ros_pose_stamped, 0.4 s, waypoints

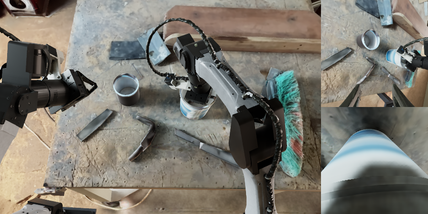R 385 -134 82, 1 -23 -97, 94 -33 9, 27. L 304 183 262, 48 -39 -78, 26 -79 55, 47. Camera 5 -17 864, 40 2 -92, 5 -100 0
right_pose: {position: {x: 0.3850, y: -0.1337, z: 0.0820}, orientation: {x: 0.814, y: 0.569, z: -0.062, w: 0.097}}
right_gripper: {position: 0.0269}
left_pose: {position: {x: 0.3035, y: 0.1833, z: 0.2620}, orientation: {x: 0.923, y: 0.200, z: 0.206, w: 0.256}}
left_gripper: {position: 0.0468}

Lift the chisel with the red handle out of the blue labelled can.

right_pose: {position: {x: 0.3820, y: -0.1370, z: 0.0824}, orientation: {x: 0.813, y: 0.569, z: -0.067, w: 0.104}}
right_gripper: {position: 0.0270}
left_pose: {position: {x: 0.3036, y: 0.1835, z: 0.2620}, orientation: {x: 0.923, y: 0.200, z: 0.206, w: 0.255}}
left_gripper: {position: 0.0460}
